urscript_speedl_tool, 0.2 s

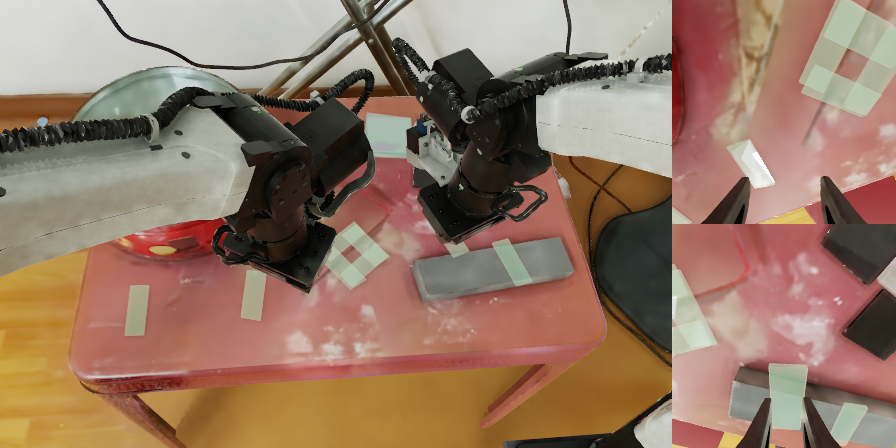R 163 522 284, -2 100 4, 88 0 47, 22. L -40 518 230, 4 100 7, 91 0 -42, 50. Camera 582, 3 87 49, 100 -3 0

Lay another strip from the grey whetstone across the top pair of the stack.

speedl(in_tool([0.067, -0.102, 0.012, 0.00, -0.03, -0.32]), a=5) # right
rq_move(210) # right
speedl(in_tool([-0.067, -0.043, 0.009, 0.07, 0.07, -0.40]), a=5) # left
rq_move(117) # left
